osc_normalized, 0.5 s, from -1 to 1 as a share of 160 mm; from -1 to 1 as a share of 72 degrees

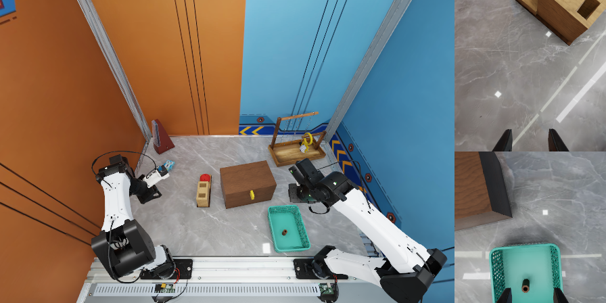R 220 -207 212, 42 -1 -91, -1 -100 0, 36. L 250 359 173, 27 -32 -91, -77 -64 0, 31. Camera -127 59 879, 65 1 -76, 0 -100 -1

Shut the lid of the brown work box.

done
